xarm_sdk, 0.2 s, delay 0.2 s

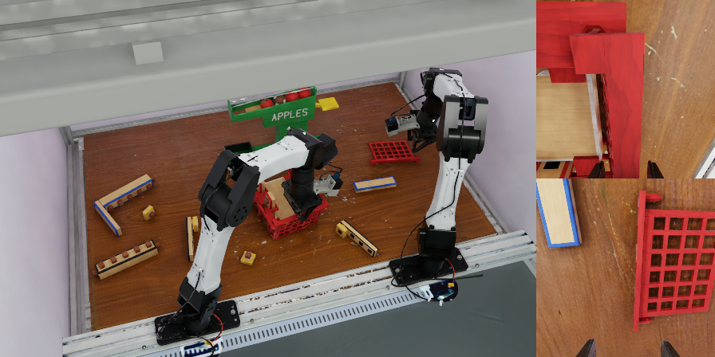R 353 -416 103, 9 12 -99, 99 -15 7, 45. L 184 -8 102, -4 -1 -100, -98 -19 4, 27. Camera -598 311 1164, 65 -19 -74, -27 -96 1
right.set_servo_cartesian([352.7, -416.1, 103.5, 176.1, -7.8, 81.7])
right.set_gripper_position(423)
left.set_servo_cartesian([184.5, -7.7, 102.4, 177.7, -0.4, -78.9])
left.set_gripper_position(252)

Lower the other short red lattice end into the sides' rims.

right.set_servo_cartesian([356.1, -449.2, 92.4, 175.0, -1.3, 81.5])
right.set_gripper_position(434)
left.set_servo_cartesian([184.5, -7.8, 102.5, 177.7, -0.4, -78.9])
left.set_gripper_position(262)
